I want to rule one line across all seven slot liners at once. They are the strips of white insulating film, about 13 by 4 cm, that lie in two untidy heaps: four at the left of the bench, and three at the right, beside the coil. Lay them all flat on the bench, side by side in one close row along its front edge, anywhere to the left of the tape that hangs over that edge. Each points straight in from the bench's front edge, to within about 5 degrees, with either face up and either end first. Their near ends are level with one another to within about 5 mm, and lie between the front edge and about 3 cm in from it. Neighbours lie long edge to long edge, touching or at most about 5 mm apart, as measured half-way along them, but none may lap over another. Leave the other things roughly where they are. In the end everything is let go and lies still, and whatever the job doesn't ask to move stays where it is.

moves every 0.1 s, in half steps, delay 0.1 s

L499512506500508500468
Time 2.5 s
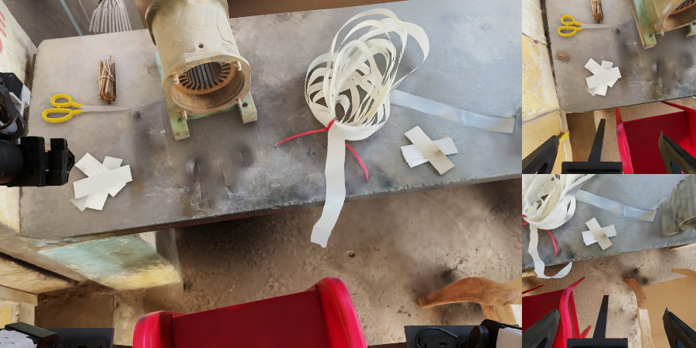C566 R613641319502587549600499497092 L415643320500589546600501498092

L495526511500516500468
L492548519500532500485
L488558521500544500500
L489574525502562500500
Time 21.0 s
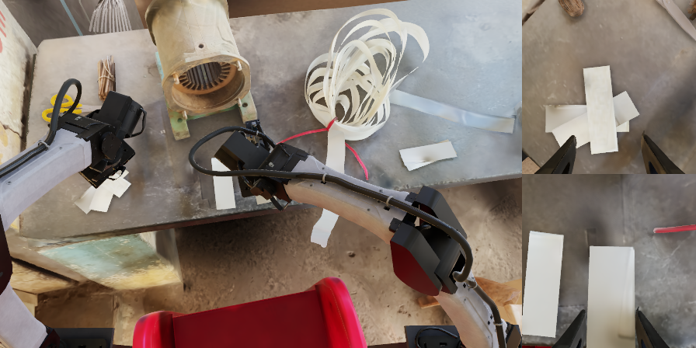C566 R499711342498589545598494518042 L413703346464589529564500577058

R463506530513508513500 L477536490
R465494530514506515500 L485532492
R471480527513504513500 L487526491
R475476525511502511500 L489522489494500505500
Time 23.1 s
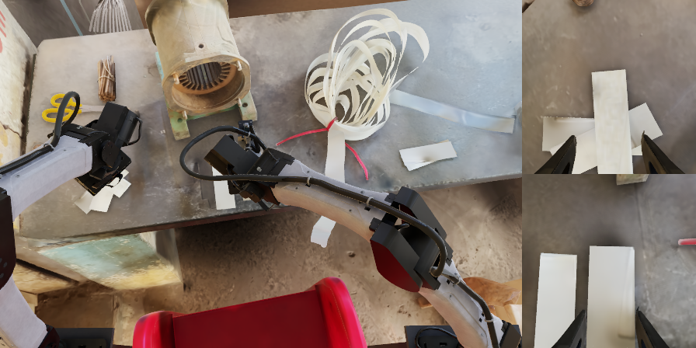C566 R493713346494586551599500513042 L409713344461589524561506579059

R489516489498502496500 L499514512508488497500
R491514489 L501506512508492497500
R493514489 L500510504504494500500
R493514489 L500516500
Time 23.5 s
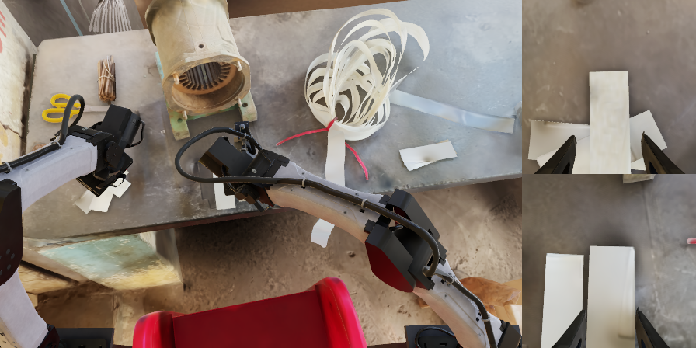C566 R491714345494586551599500512042 L409715345461589525558503581059

R493514489 L500516498
R495514489 L500514498
R499514490 L500508500
R501512492 L502506498
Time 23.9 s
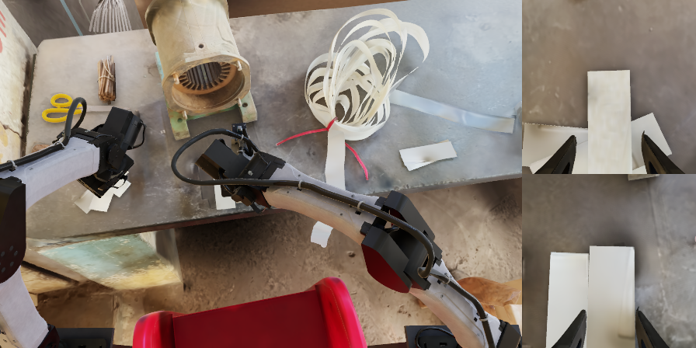C566 R490715345494586551599500512042 L409717346460588525558503582059

R501510492 L502506496
R501510492 L502506496
R501510492 L502506496
R501510494 L502504496
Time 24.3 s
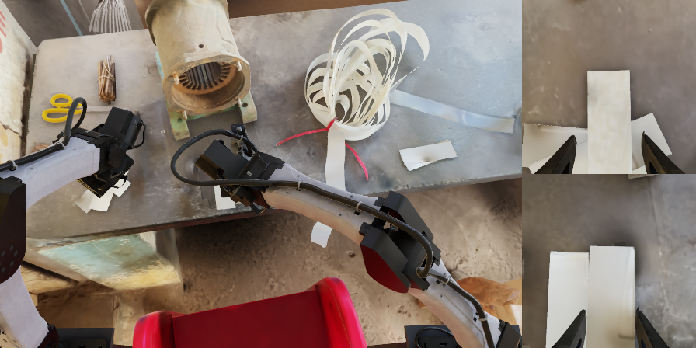C566 R490715344495586551599499512042 L409717346460588525557503582059

R502506496 L502506496
L502504496
L502504498
L502504496
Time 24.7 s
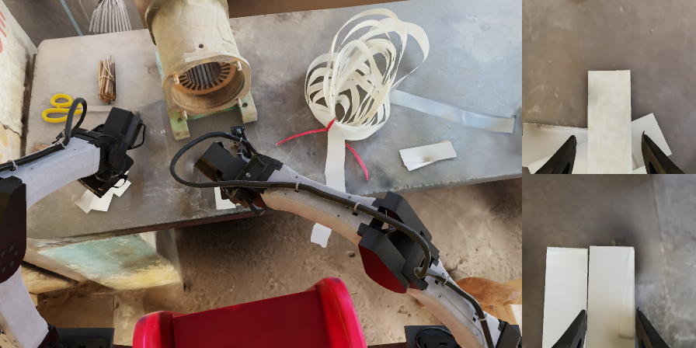C566 R490716344495586550599498512042 L409717346460588525556502583059

L502504498
L502504498
L502504498
L502504498
L502504498
R500500500500502500518 L500504498498502498476
R500500500500502500518 L500504498498502498476
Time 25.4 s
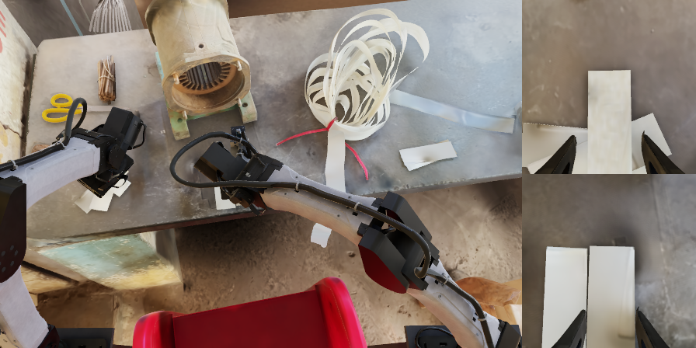C566 R490716344496586550599498512048 L409717346460588526556502583047

R498500500500502502511 L502504496498502498488
L501504494
L502504496
L501504494
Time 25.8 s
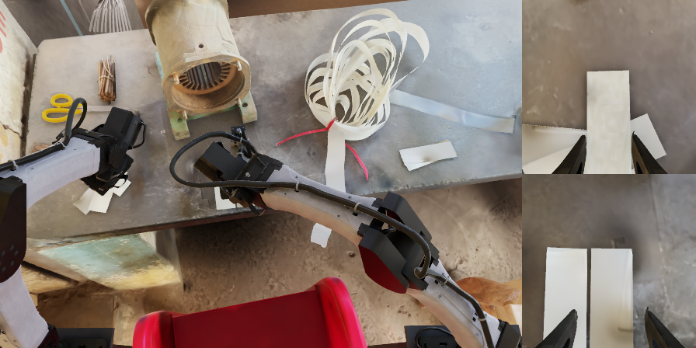C566 R490716344496586550599499511059 L409717346460588526556502583040

L501504494498502498506
L501504494
L501504494
L501504494
L501504494
L501504494
L501504494
L501504494
L501504494
L501504494
R502504498 L501504494
L501504494
R502502498 L501504494
L501504494
L501504494
L501504494
L501504494
L501504494
L501504494
R498486502502498502500 L502496498500502498500
R496472504504498504500 L502488500502502498500
R497442506507504505500 L502474504506502497500
R497410508509510509500 L503460508510502497500
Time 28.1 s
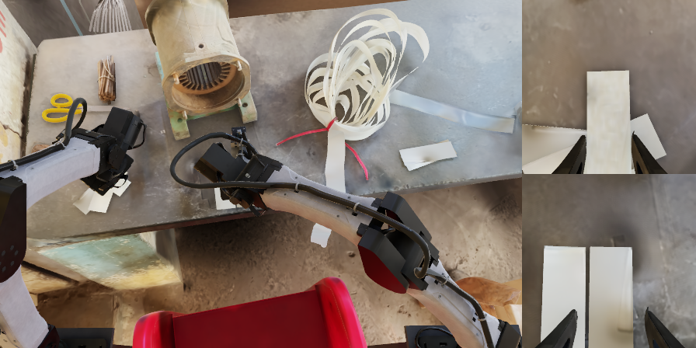C566 R490717343496587550599498511059 L409717346460588526556502583040

R525378509509526511500 L509442509512506497500
R550352515512542515500 L515424512516512496500
R587348519514556515500 L540412514516524496500
R608348528518564520500 L562408513514532498500
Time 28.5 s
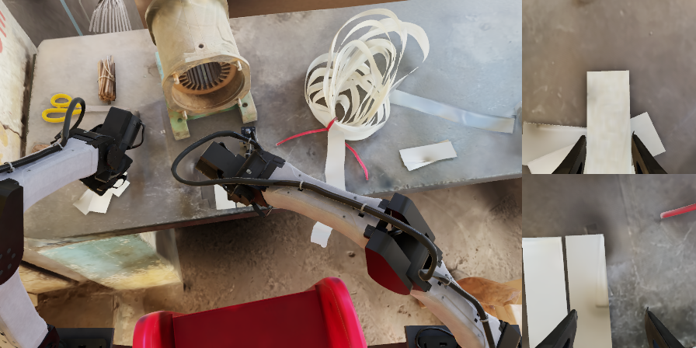C566 R499709339508588546600492497059 L409714346461588528558501581040

R634372533518568518500 L587416506510542499500
R661404535513572511500 L602422509510546497500
R667436532511572507500 L608422514511548495500
R662452530511570505500 L615420517513548494500
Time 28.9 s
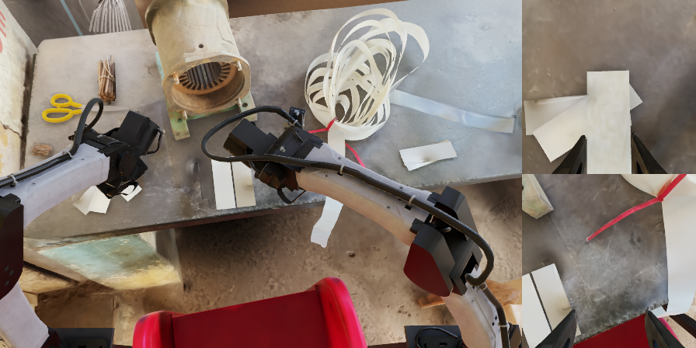C566 R520696343520587545593497464059 L422711342465588532575506566040

R660458531511568505500 L616426515513550492500
R661458533511568505500 L616432513513550492500
R661466535513568505500 L614442510511548493500
R661472537513566505500 L616448511509548491500
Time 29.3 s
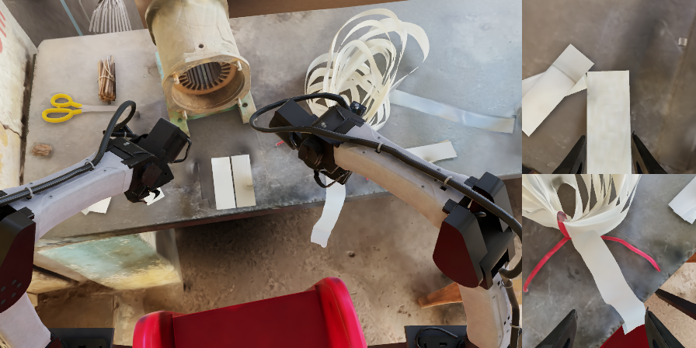C566 R546696347535587534575496434059 L438709340474589538589507545040

R659482537510566503500 L614458512509546491500
R657488539510564501500 L610472512507546491500
R649498540510564499500 L598486509505542493500
R645510538508562497500 L589490508505538493500
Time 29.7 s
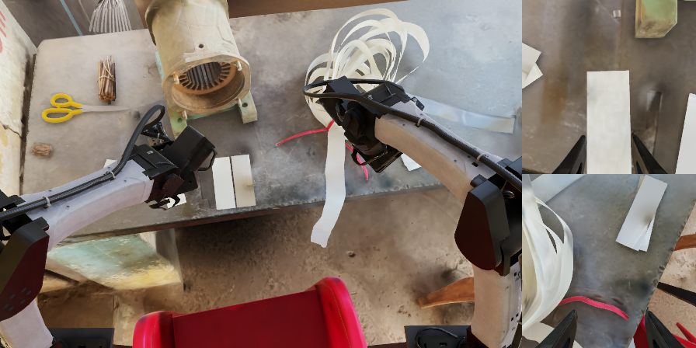C566 R570698353544587522548498412059 L452709339484590541597506525040

R629526538506556495500 L576492512507528493500
R613532542506552495500 L568492513507520491500
R587526541506534497500 L554490514509512491500
R571520538508520497500 L546488517509508491500
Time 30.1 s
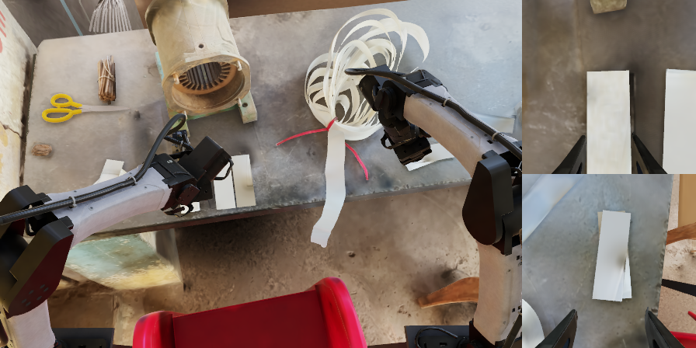C566 R588705357550586508524495403059 L459714338488590541599507515040

R548512533508510497500 L538484518509504491500
R533510527508504497500 L532482517509504491500
R522504518506500497500 L532472519511504491500
R519496512 L530468517511504491500
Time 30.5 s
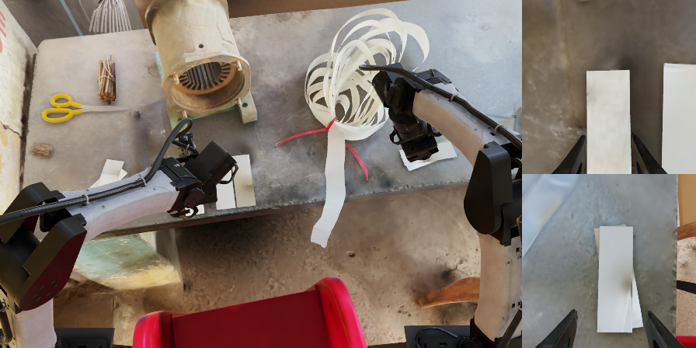C566 R593709360550586507518498402059 L461718338488590541599507514040

R521494504 L528468515509504491500
R521492504 L526468515509502491500
R521492504 L524468515509502491500
R521492504 L524468515509502493500
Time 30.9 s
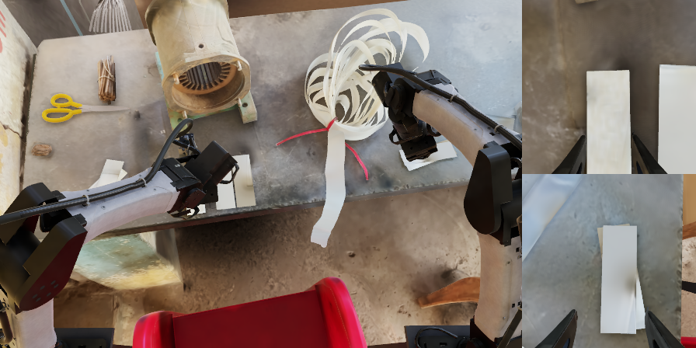C566 R593710361550586508518498402059 L461717339489590542599506513040

R519494504 L522470514507502493500
R510494503 L519472512507502493500
R504494502 L511480509506502495500
R500496502 L505484506
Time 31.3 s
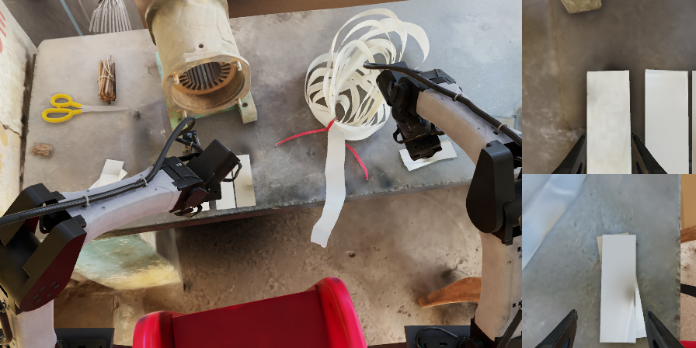C566 R596709361551586507518498402059 L464716340491589544599503513040

L504484504
L502486504
L502486504
L502488502
L502492502
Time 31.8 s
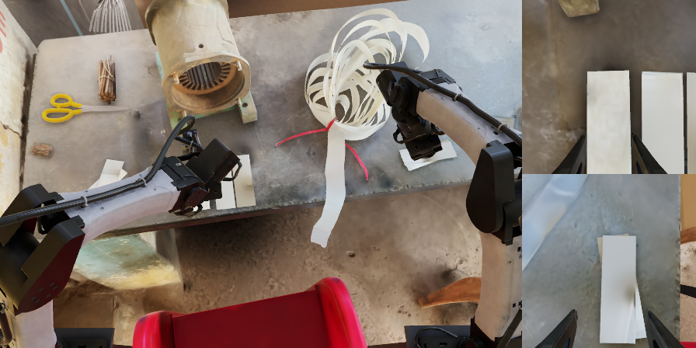C566 R596709361551586507518498402059 L464714340492589545599502512040

hold
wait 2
R498512496496502500500 L502502500
R497524494494504499500 L504502502
R495534492492506499500 L506504501
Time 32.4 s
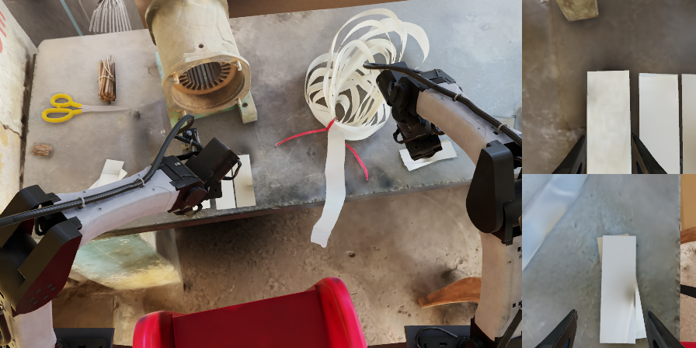C566 R596709361551586507518497402059 L464714340493589546599502512040

R495540494494504499500 L506506501498502500500
R494536499 L504510500
R494528501 L504514500
R496530498 L504516498496504502500
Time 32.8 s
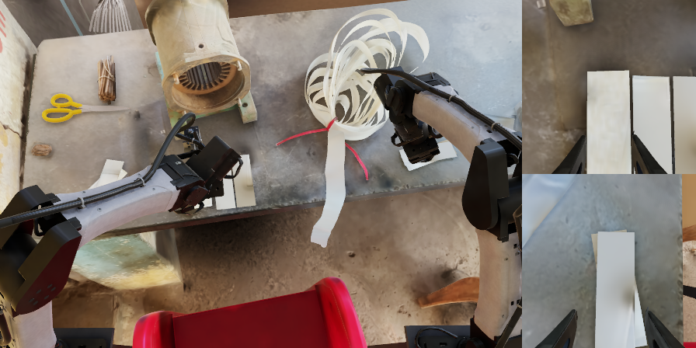C566 R596713360552585505517495402059 L466713341494588546599501511040

R495536494 L504520498
R497534490494502499500 L502522496
R497534488494502499500 L502522496
R497532490494504499500 L502524496
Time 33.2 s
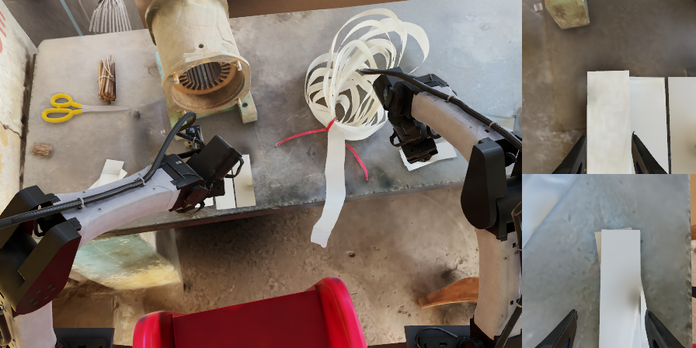C566 R596715361552585505517496402059 L466712341495588547599501510040

R497530490 L502524496
R497526492 L500526496
R497520494 L500526496494502505500
R495518494 L497528494494502505500
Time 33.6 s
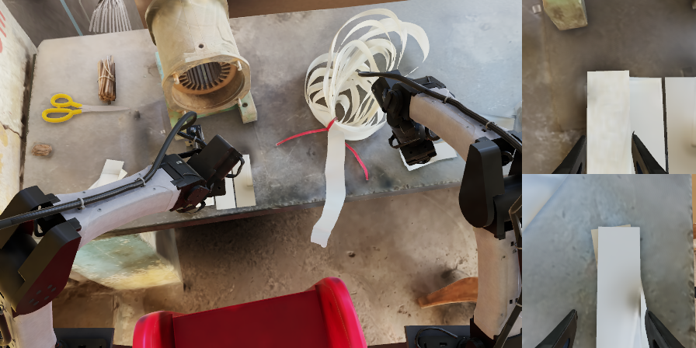C566 R596716361552585504517495402059 L467712342495588547600500510040

R495518494 L497528494494500505500
R495518494 L497528494494500505500
R497514494 L497524494
R498508498 L498512496
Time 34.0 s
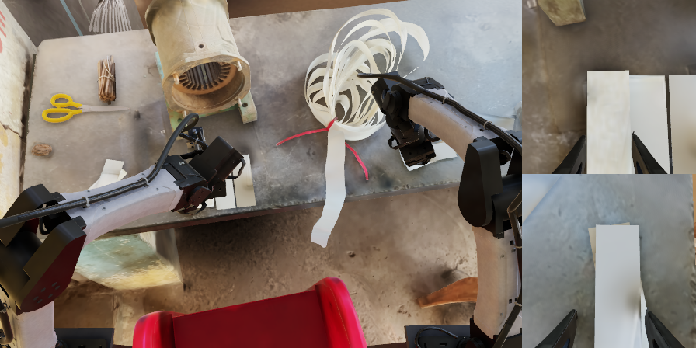C566 R596718360552585503515494401059 L467715341494589546600502509040

R498506498 L498504498
R498506498
R498506500
R498506500
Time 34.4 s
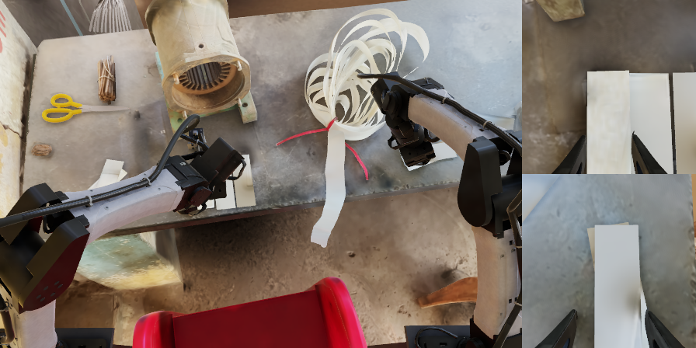C566 R596718360553585503515494401059 L467715341494589546600502509040

R498506500
R498506498
R498506498
R498506498498498502476 L498502498500500500520
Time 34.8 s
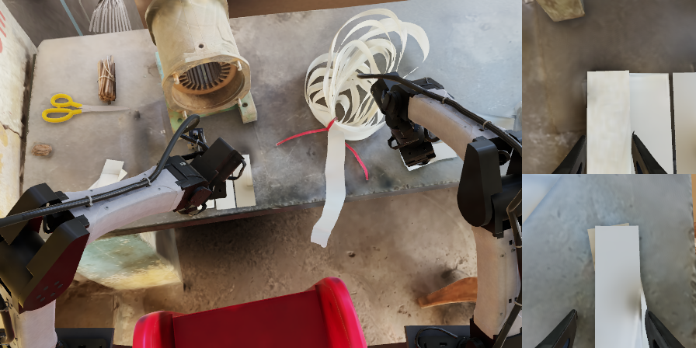C566 R596718360553585503515495401059 L467715341494589546600502509040

R498506498498498502476 L498500500500500500520
R498504496498498502488 L498502498500500500512
R498504496498498502494
R497504494498498502494
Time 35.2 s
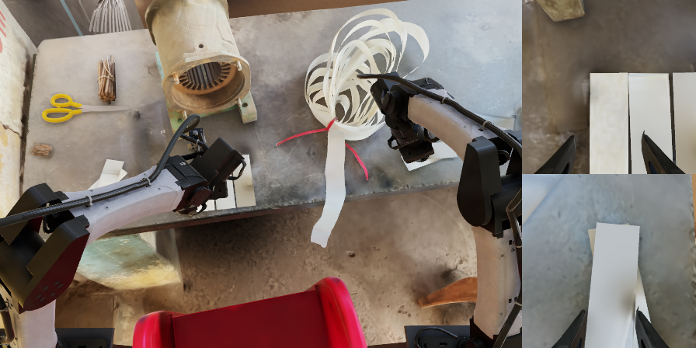C566 R596718360553585503515495401042 L467715341494589546600502509059

R497504494498500502494
R497504494498500502504
R497504494 L498502498
R498504496
R498504496
R498504496
R498504496
R498504496
R498504496
R498490500502498502500 L500490502502500498500
R498476502506498503500 L500482502
R490448503508492503500 L505464506508500495500
R482420504512486503500 L507446509511500491500
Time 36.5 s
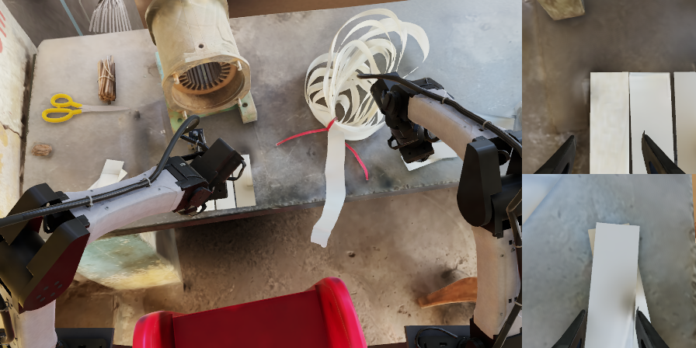C566 R596718360553585504515495401042 L467715341494589545600502509059

R448398488512468503500 L495428509511502491500
R415376473514452502500 L483412508511506493500
R383372465514438502500 L454414505508510495500
R371380460512432501500 L428428500504514498500
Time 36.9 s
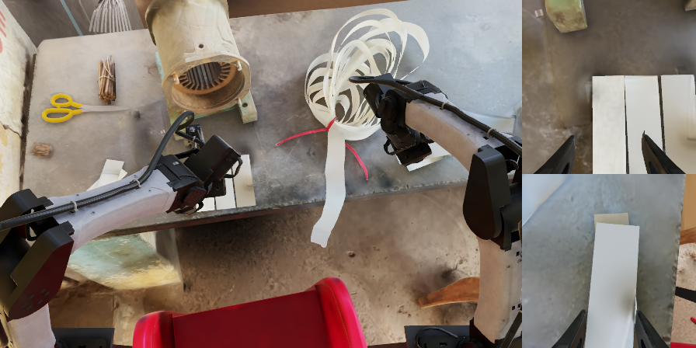C566 R588710356551585512531495405042 L466709341497587548600499507059

R368398456508430499500 L399444499500516500500
R368412456506430499500 L395452498500520502500
R365422459506430499500 L397460497502524500500
R361426461508430501500 L401464497502526500500
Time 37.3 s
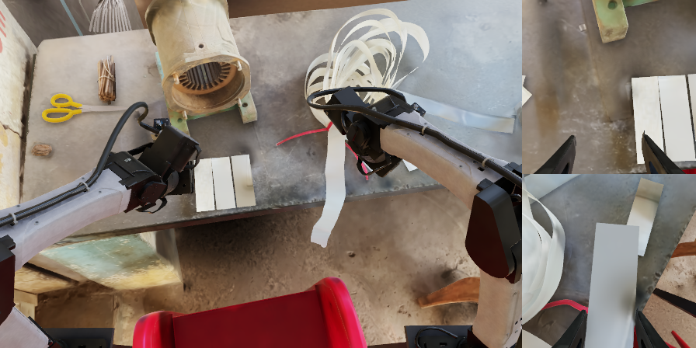C566 R564700349542586529564495423042 L450702340499588547600500502059

R357434465508430503500 L399472493500526500500
R354438472509430505500 L401478493500528500500
R349446481509430505500 L405486494502528500500
R344454489509430507500 L411492494502528500500
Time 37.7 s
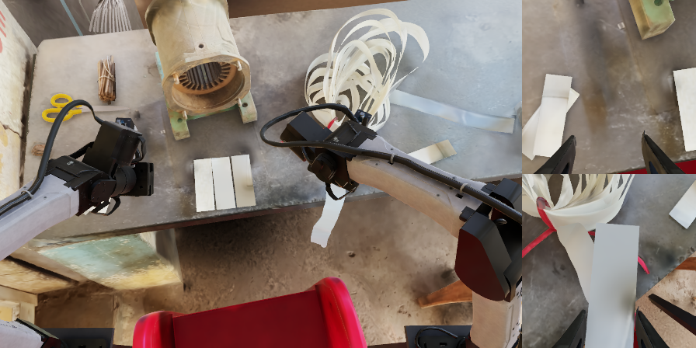C566 R537697341526586543590495456042 L429701338503589545600501493059

R346488493507428505500 L423500492502528500500
R354518494502428502500 L431504494502526500500
R381536495502434500500 L445510496504524500500
R399540499502438500500 L456512499504520498500
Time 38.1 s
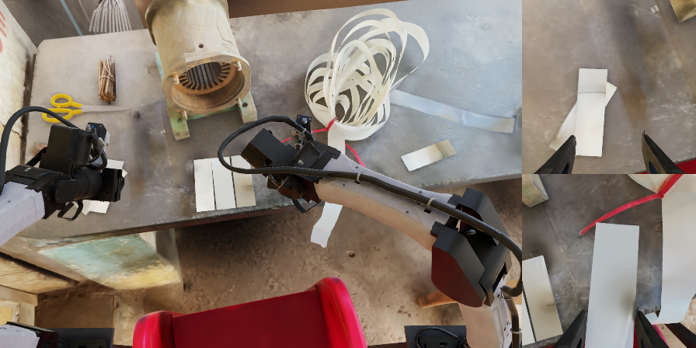C566 R516702340509587549599498486042 L416704337505590543599501486059

R432536502502456500500 L472514499506516497500
R457540497502470498500 L482516502506510497500
R475532497502484498500 L492516501504508498500
R487522493502490498500 L494514501
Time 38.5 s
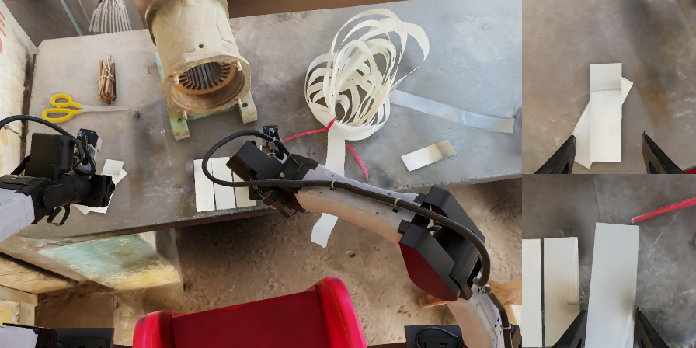C566 R505712341497587550600499507042 L411708337508590544598501480059

R491504495504494500500 L496508500
R494490497504496502500 L496506500
R494482497504496502500 L496500502
R494480497504498502500 L496500504
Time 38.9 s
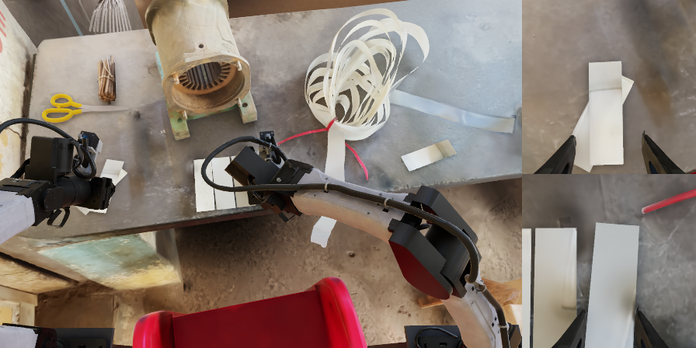C566 R504716340497587549600498510042 L411709336509589544598501478059

R494480497 L496500502
R494480497504498504500 L496500502
R496480498
R498480500
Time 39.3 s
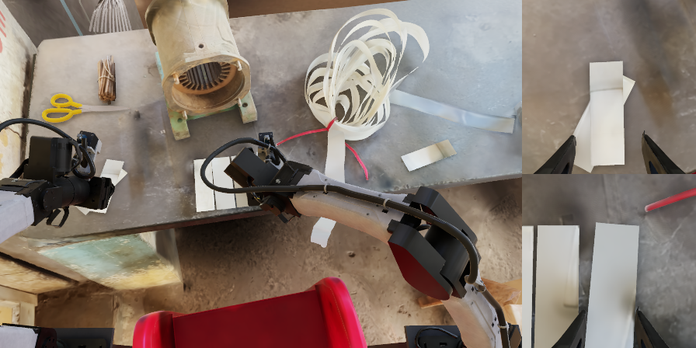C566 R504717339497587549599497510042 L411709336509589544598501478059

R496476504
R496474504504500504500
R496474504504500504500
R496478504
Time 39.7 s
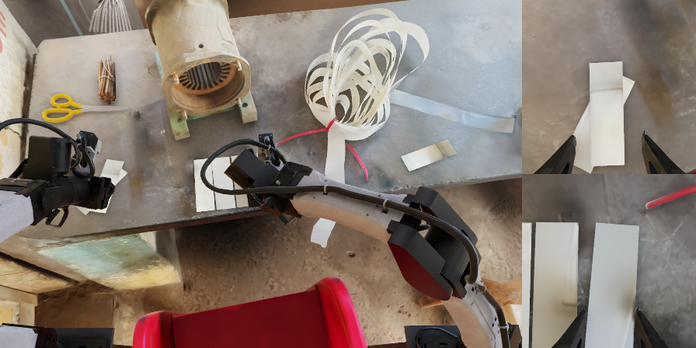C566 R504716339497587549599498511042 L411709336510589544598500478059

R498484504
R500494502
hold
hold
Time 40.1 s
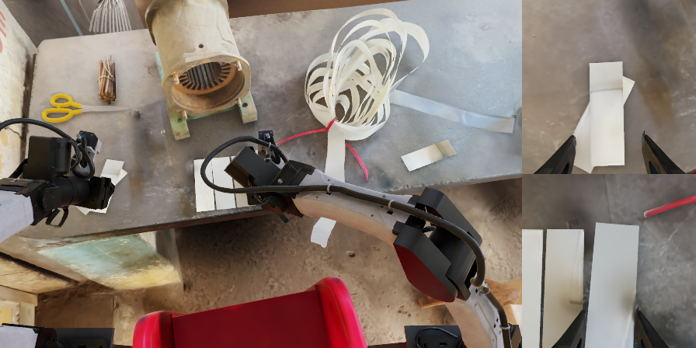C566 R504714340496586550599499511042 L411709337510589544598500478059

hold
R498504500500498500500 L498514500500498500500
R496506500500496500500 L496526500500496500500
R498508500500494498500 L493534495
R498510498500494498500 L495534491496496500500
R498512498498494498500 L495526492
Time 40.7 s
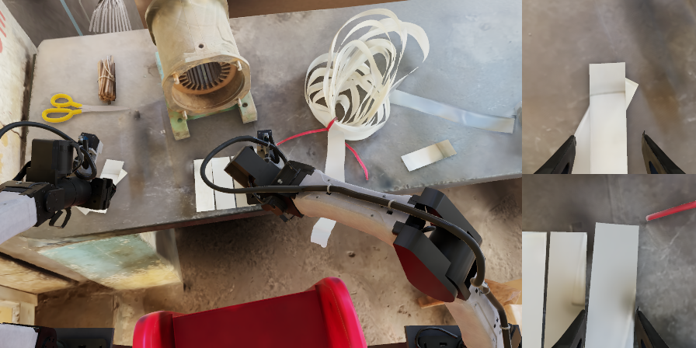C566 R503714340494586551599499513042 L410713337510589545598500478059

R498512496498494498500 L497522494
R498512496498492498500 L497522494
R498514496496492498500 L497520494
R498516496496494498500 L497520492
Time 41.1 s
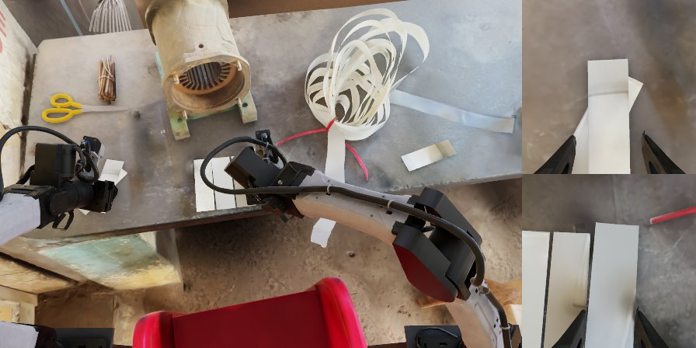C566 R503714341494585552599498515042 L410716337510589545598500478059

R496514496496494500500 L497518494
R495514494496494500500 L497512494
R499516494494496499500 L497508494
R499516494494496501500 L497506494
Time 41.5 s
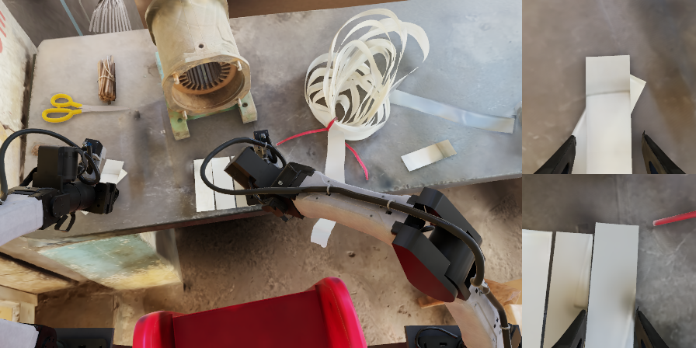C566 R502714341493585552599498517042 L410718337510589545598500478059

R497514494494498501500 L497506494
R499514494494498501500 L497506494
R499512494 L497506494
R502512496 L497504494
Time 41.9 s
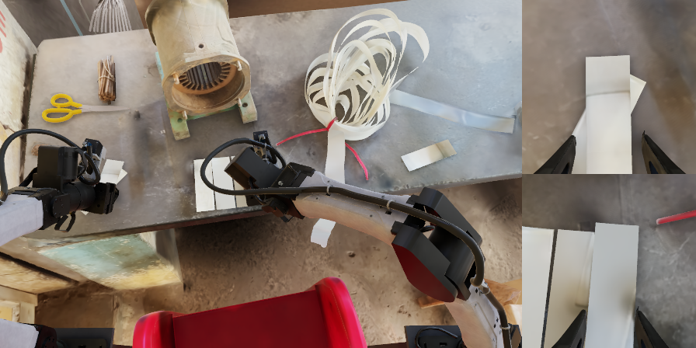C566 R502714340492585552598499518042 L410718337510589545598500478059

R502510498 L497504494
R504510500 L497504494
R504510500 L497504494
R504508500 L499504494
